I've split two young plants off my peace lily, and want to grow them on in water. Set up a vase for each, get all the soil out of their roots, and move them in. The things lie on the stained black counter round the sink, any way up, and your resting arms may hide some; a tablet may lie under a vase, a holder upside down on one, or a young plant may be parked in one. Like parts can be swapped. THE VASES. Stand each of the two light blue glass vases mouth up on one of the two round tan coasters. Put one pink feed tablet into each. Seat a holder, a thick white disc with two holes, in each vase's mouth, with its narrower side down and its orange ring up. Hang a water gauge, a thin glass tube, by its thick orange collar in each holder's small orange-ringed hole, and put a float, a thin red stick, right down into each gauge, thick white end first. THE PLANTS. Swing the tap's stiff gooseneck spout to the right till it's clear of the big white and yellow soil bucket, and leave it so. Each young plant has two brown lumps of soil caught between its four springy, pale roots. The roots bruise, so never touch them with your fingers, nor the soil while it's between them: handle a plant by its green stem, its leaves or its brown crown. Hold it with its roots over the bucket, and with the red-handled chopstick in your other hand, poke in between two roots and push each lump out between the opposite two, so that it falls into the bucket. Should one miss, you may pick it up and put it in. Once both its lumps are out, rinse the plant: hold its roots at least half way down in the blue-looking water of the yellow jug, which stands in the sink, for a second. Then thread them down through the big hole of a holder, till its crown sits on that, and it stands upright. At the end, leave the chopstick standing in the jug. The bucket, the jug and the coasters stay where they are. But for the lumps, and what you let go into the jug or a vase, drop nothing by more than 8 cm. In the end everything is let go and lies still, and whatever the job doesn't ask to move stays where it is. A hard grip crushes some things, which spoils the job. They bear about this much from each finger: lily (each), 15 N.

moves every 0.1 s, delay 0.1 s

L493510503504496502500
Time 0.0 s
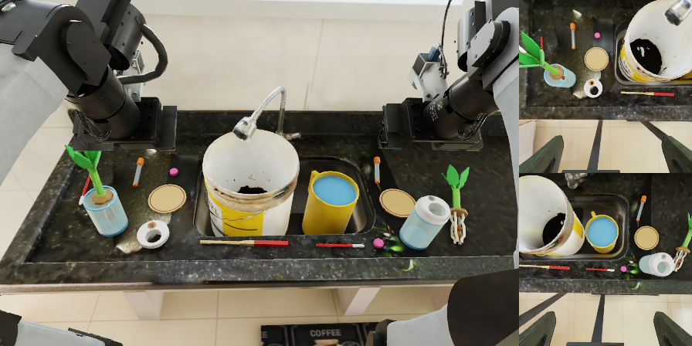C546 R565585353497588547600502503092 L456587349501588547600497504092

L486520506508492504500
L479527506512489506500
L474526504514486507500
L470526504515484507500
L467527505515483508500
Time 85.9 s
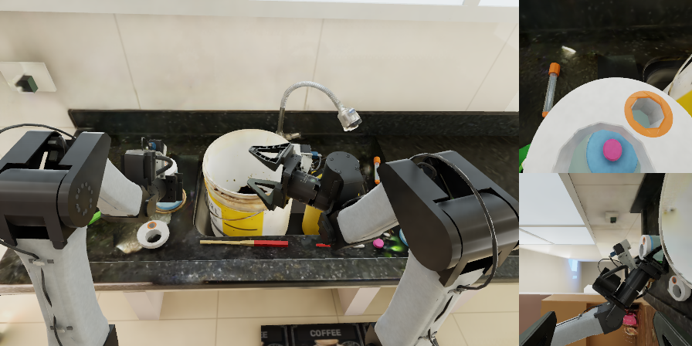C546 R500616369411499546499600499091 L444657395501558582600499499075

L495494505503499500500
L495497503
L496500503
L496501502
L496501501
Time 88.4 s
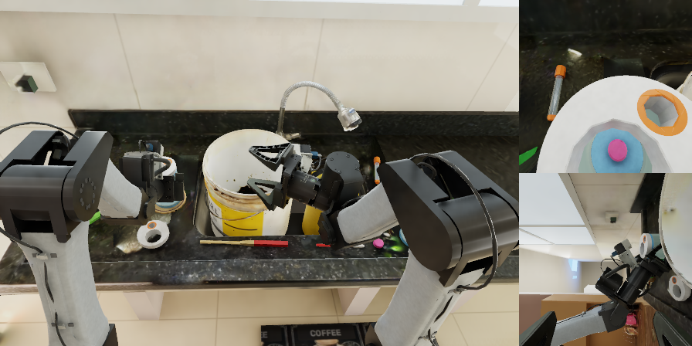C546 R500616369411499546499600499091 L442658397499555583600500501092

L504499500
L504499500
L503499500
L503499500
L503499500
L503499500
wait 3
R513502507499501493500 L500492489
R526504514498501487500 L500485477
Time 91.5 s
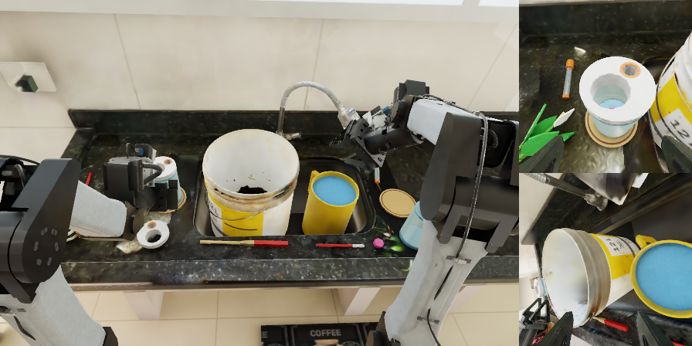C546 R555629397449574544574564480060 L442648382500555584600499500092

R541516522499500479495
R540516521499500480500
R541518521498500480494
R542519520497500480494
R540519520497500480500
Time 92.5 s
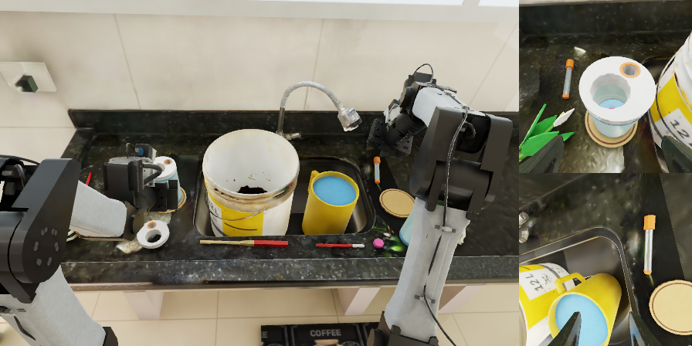C546 R584642413488591541595523476045 L442648382500555583600499500092

R539525516496501482500
R529519511496500486500
R520520507497500490500
R513520506499500493500
R510522506499500495500
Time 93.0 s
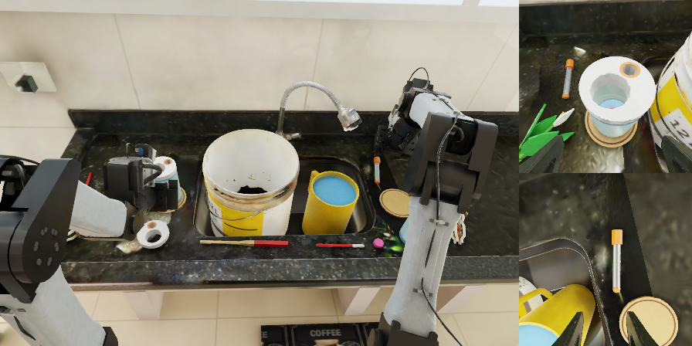C546 R594650418503592538597506476041 L442648382500555583600499500092

R507525502497500497500
R505528499496500498500
R505526499496500498500
R504523498497500498500
R504523497496500499500
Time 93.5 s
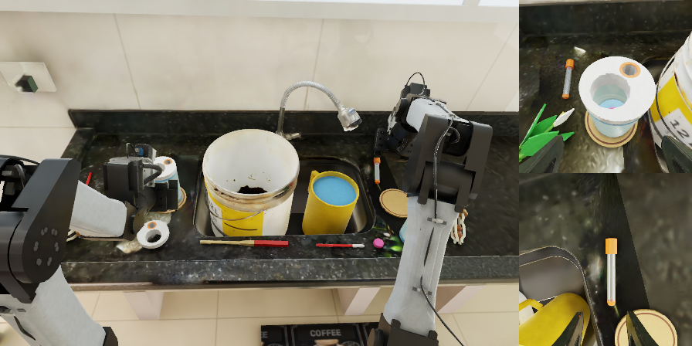C546 R596654420507592539597503475041 L442648382500555583600499500092

R503524496496499499500
R503525497496499499500
R503522496496500499500
R503519495496500499500
R502517495496500499500
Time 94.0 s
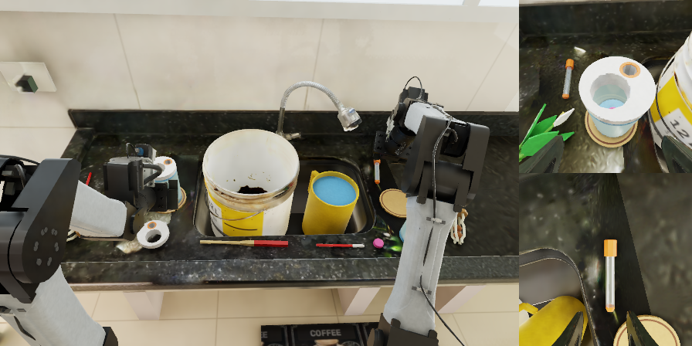C546 R596656421507592539597503476041 L442648382500555583600499500092

R502516495496500500500
R502516495496500500500
R502516496496500500500
R502514496497500500500
R501507497
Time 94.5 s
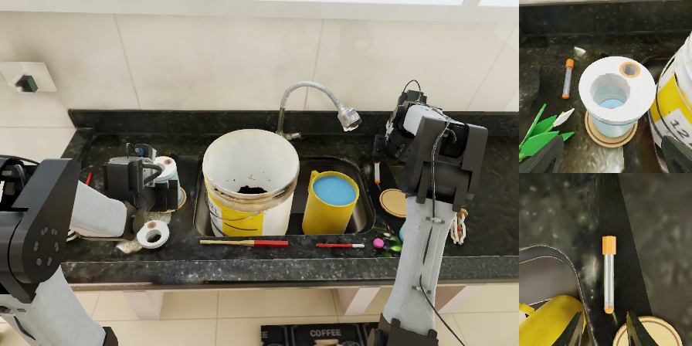C546 R596660420507592537597502475041 L442648382500555583600499500092

hold
hold
hold
R501510502
R502518503
R502521503
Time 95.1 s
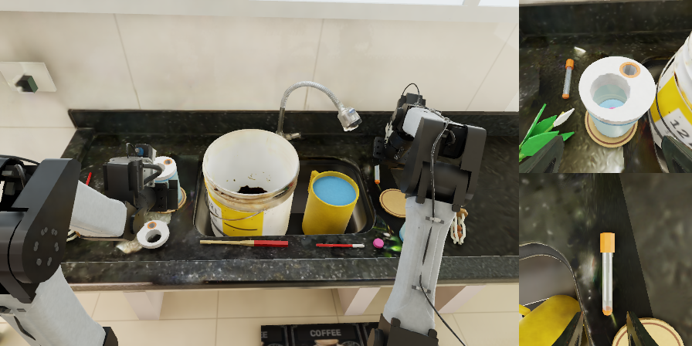C546 R597661420508592537597502476041 L442648382500555583600499500092

R501524501
R501521501
R501517503
R501512502
R501511502
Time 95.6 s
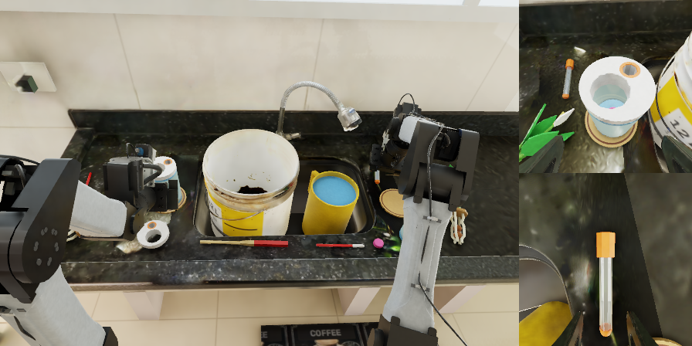C546 R597669421508593536597502476041 L442648382500555583600499500092

R500510503
R500511503
R500511503
R500510503
R500506503
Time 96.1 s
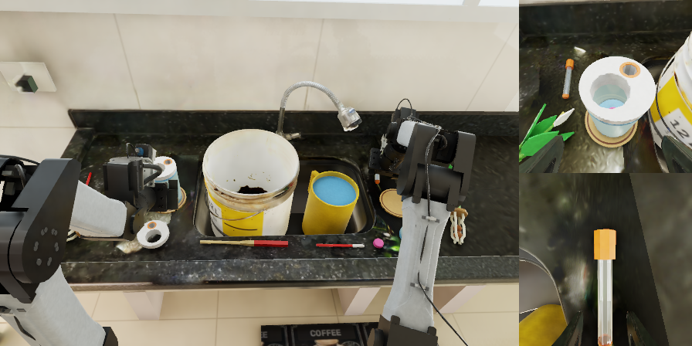C546 R598673421507593536597502475041 L442648382500555583600499500092

R500503503
R500501503
R500501503
R500501503501499500495
R500501503501499500495
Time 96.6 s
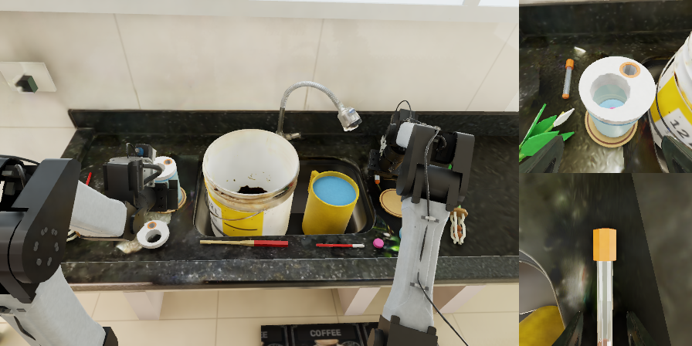C546 R598674421508593536597502476040 L442648382500555583600499500092

R500501502500499500490
R500500502500500500490
R499500502500500500490
R499500502500500500490
R498500502500500500490
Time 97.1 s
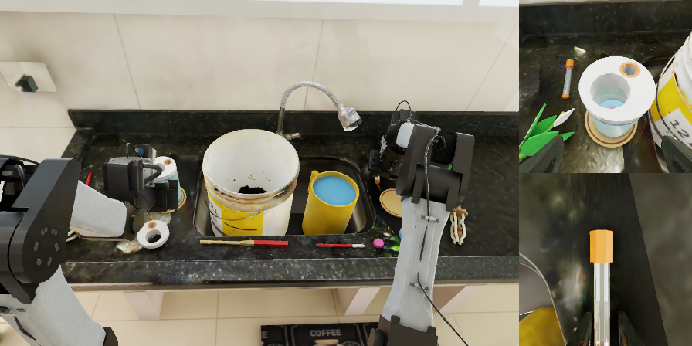C546 R598674421509593536597500476023 L442648382500555583600499500092

R498500501500500501490
R498499501500500501491
R497500500500500501494
R498499500500500501495
R498500500
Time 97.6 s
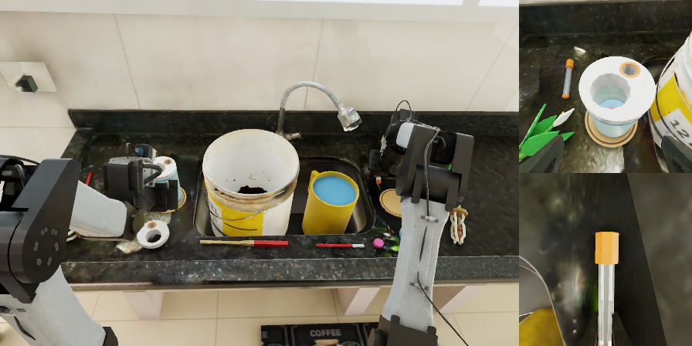C546 R599674422509593536597500476013 L442648382500555583600499500092

hold
R498500500500500501505
hold
hold
hold
hold
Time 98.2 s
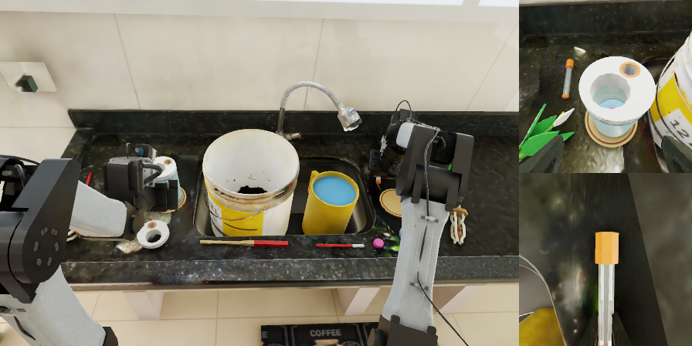C546 R598674422508593536597501475013 L442648382500555583600499500092

hold
R498483498501499500500 L510486490497504496495
R496466496 L521472481493508491495
R489457488503497500500 L529452485496512486490
R484448483506495500500 L532441495499513484490
R479442478510494500500 L534439507499514482490
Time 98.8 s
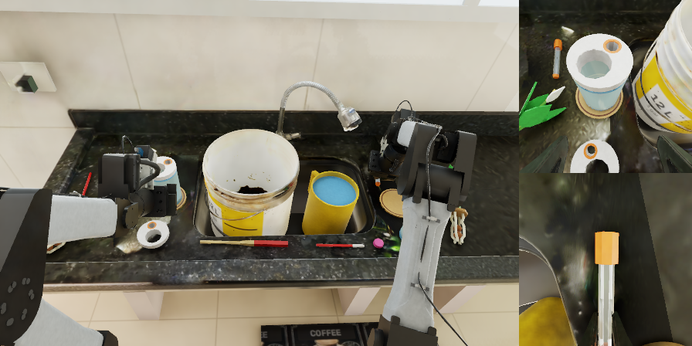C546 R596672417505595532597503476013 L447644373510566574599491495081

R476437477512492499500 L535440511498514482490
R471438472512490499500 L536441518498514482490
R467441469512489500500 L537442521498514482490
R464443465512488501500 L536447527497513483490
R463443463513488501500 L535457529495513483490
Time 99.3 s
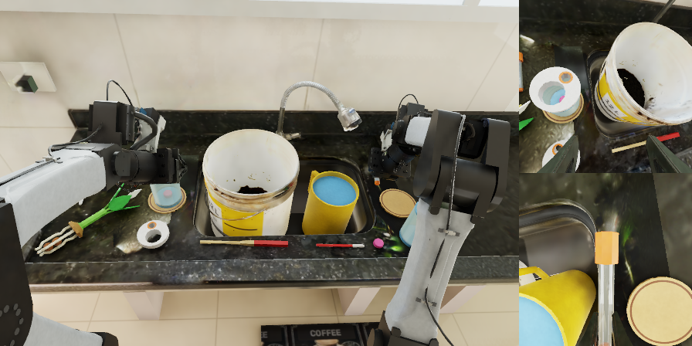C546 R586656403499591541598508484013 L459623376534568565594470482062

R466448467513489500500 L531466528496511486490
R468453472512489500500 L527471526497510488490
R470459475511490500500 L524474523497508489494
R469463475511489501500 L522475524497508490492
R468464476512489501500 L522476524497507490494
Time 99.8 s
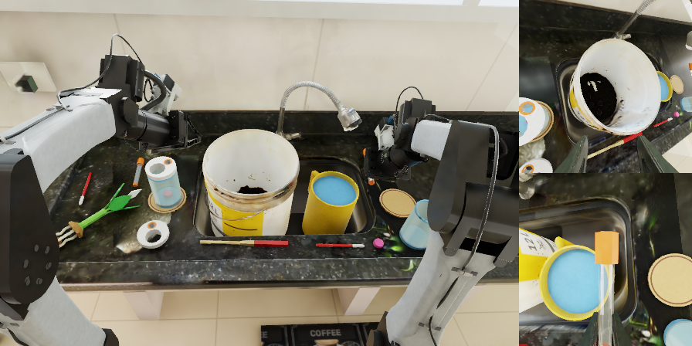C546 R574641390491586550599513496013 L469612385551567554586455475045

R467464478513488501500 L521478524498507491500
R464466481514487502500 L515485517499505493500
R460468483515485503500 L509491510500503495500
R463473486513486502500 L506495506500502497500
R460477492514485503500 L505496505500502497500
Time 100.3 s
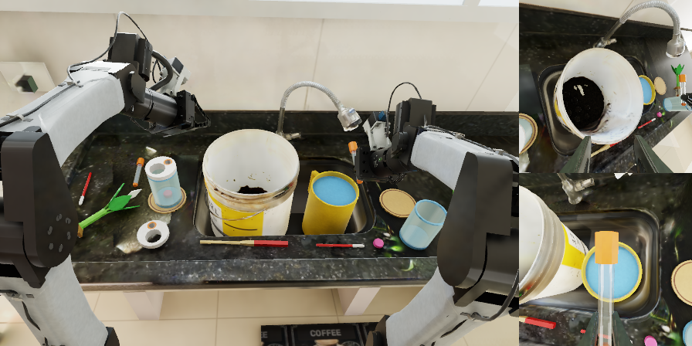C546 R561630382479578559598518511013 L474606390558565550581449472041

R457480498516484503500 L504496506501502498500
R464486497513486503500 L503497506
R463489498512486503500 L502498505
R461489502513486503500 L502499503
R462489502512487503500 L501499502
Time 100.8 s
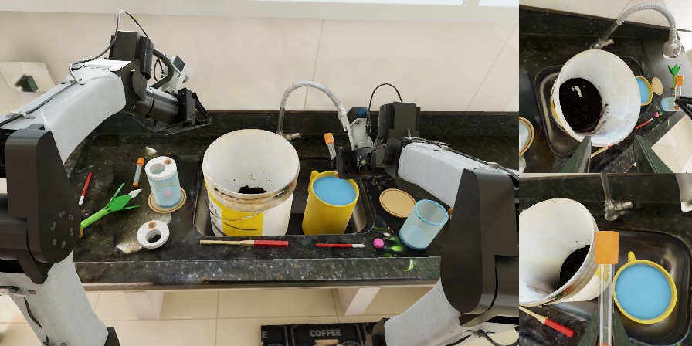C546 R547626384464567566593520531013 L475606391560564549580447471041

R461494503511487503500
R460499506510487504500
R459504506509487504500
R458506505508488504500
R458505505508488504500
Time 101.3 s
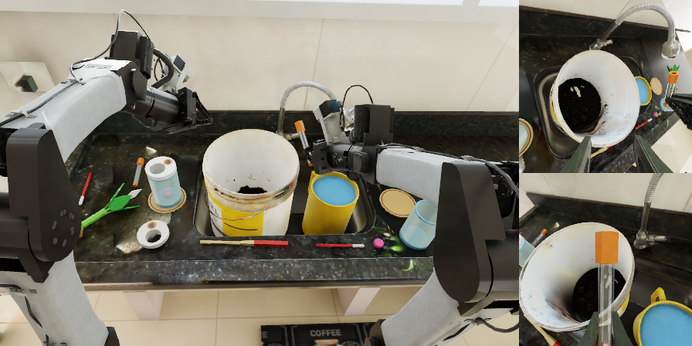C546 R531623389449553568585517550013 L475606392560563549580447471041

R457503505508488504500
R456502504508488504500
R455497503509488505500
R455493503510488505500
R455488502511488505500
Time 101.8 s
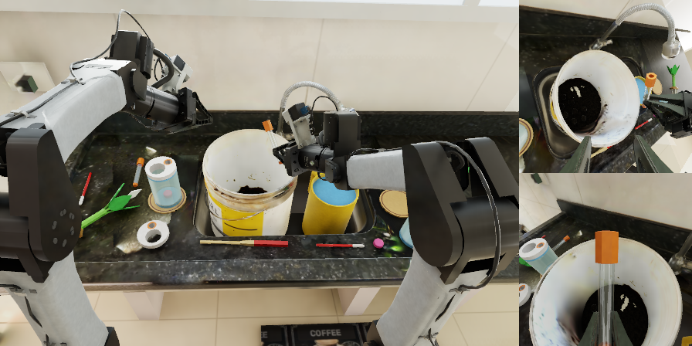C546 R513627393435542564574515565013 L475606392560563549580447471041

R455484502512488505500
R457480502512489505500
R469482502510492504500
R474483501509494503500
R477483501508495503500
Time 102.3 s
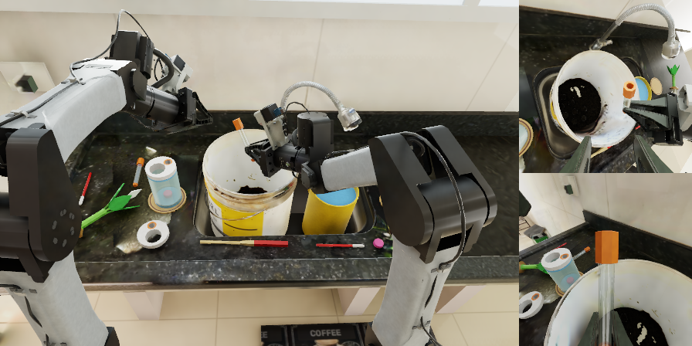C546 R497626393424532557563512577013 L475606392560563549580447471041

R477483501508495503500
R480483501508495503500
R483484501507496503500
R485484501507497502500
R486484500507497502500
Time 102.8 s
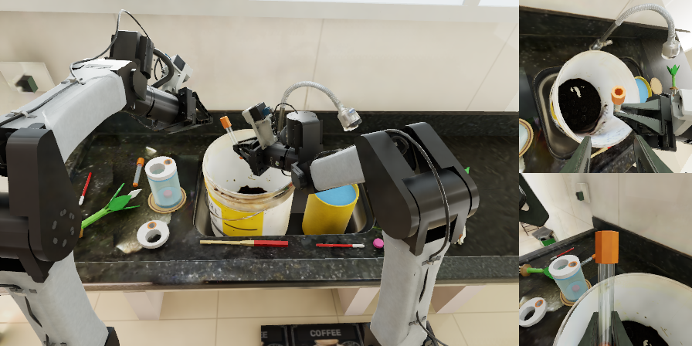C546 R490625394420527554558509581013 L475606392560563549580447471041

R487484501507497502500
R488485501506497502500
R488485501506498502500
R491485500506498502500
R493485500506499502500
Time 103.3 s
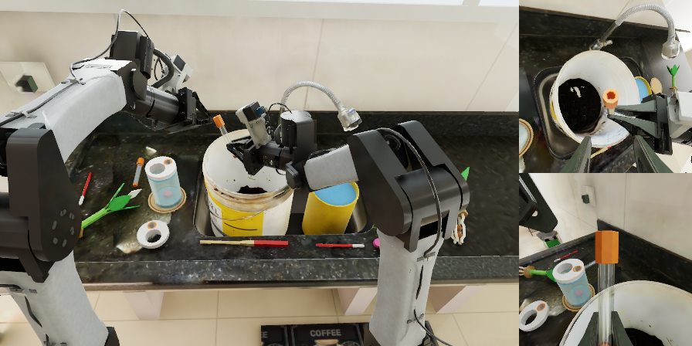C546 R487624394418525552555508583013 L475606392560563549580447471041

R495486501505500501500
R496487501505500501500
R496487501505500501500
R496487501504500501500
R497489501504500501500
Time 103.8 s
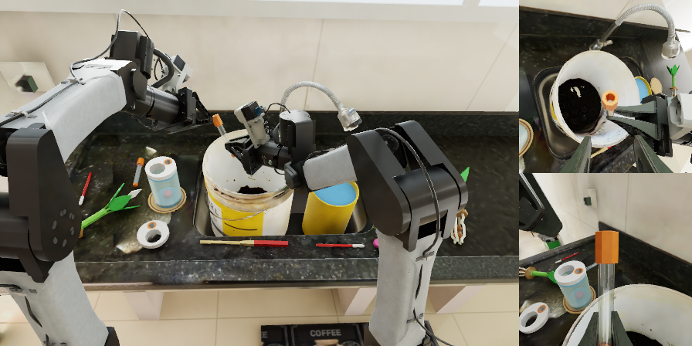C546 R486623394417523551554507584013 L475606392560563549580447471041

R499490501503501501500
R500493501
R501495501
R501495501
R501495501
R501495500
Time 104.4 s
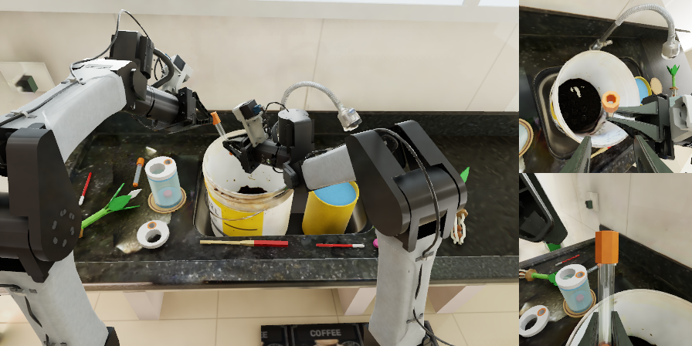C546 R485622394417522551554506584013 L475606392560563549580447471041

R501495500
R501495500
R501496499
R500496499
R500497499
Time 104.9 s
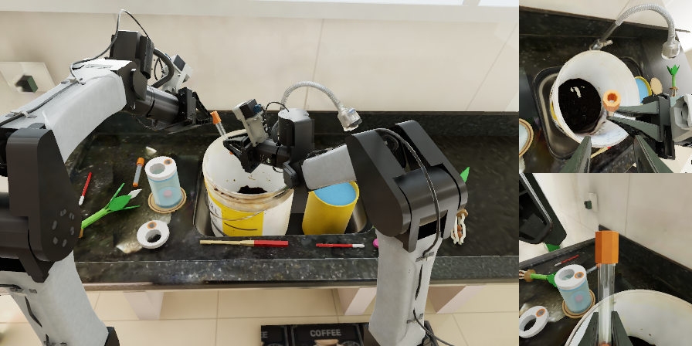C546 R485621394417521552554505584013 L475606392560563549580447471041

hold
hold
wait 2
L505502507
L508504513
L511506515
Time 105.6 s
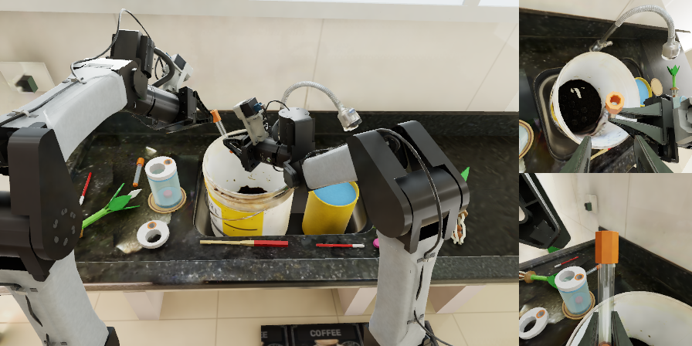C546 R485621394417521552554505584013 L476606393560563549580448470041

L507506509
L505504508
L504501508499498500500
L505501508
L505503507
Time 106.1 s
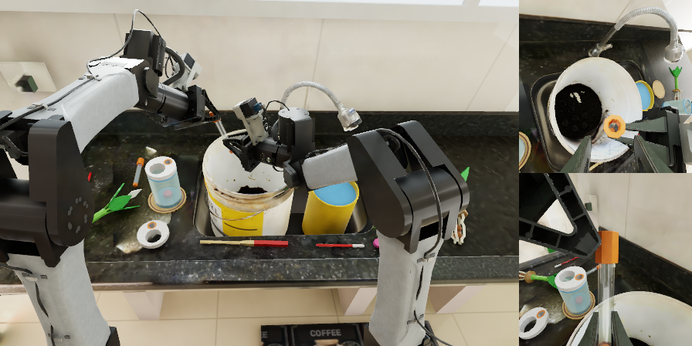C546 R485621394417521552554505584013 L479607397560563549580449469041

L505504507
L505504508
L504503507
L503502504
L501501502
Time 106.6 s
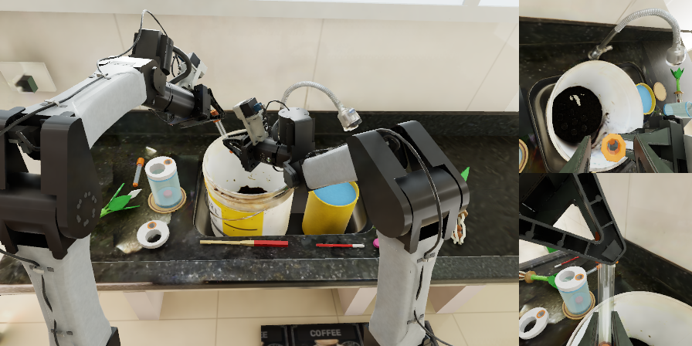C546 R485621394417521552554505584013 L481608400559564549580449469041

hold
hold
L501501500498499500495
L501501500499499500495
L500501500499499500490
L500502499498499500490
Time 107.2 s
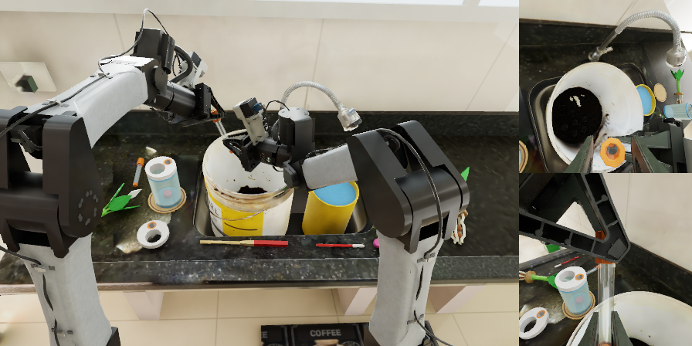C546 R485621394417521552554505584013 L481608401559564549581449469034

L499502499499500500490
L500501499499500500490
L500501499499500500490
L500501499499500500490
L500500499499500500491
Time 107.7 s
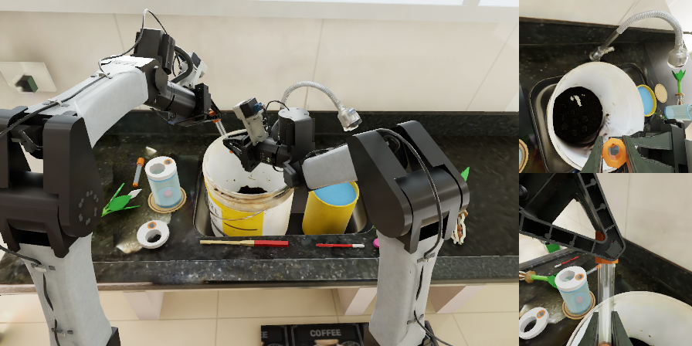C546 R485621394417521552554505584013 L481609401558564550581449470019

L501500499500501499495
L501499499500501499495
L501500499500501499495
L501499499500501499505
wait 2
R501500500501500499527
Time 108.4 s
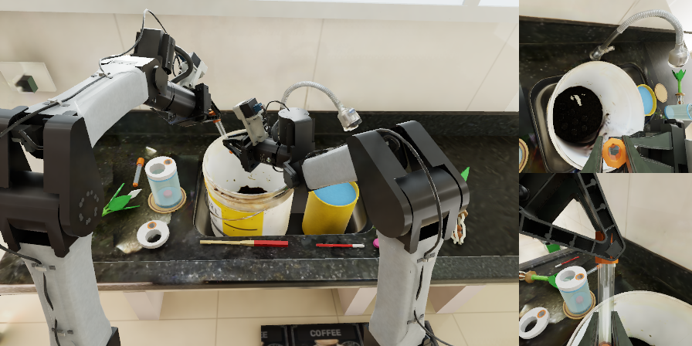C546 R485621394417521552554506584013 L481609401558565549581449471019

R501500500501500499527
R500500500501500499515
hold
hold
hold
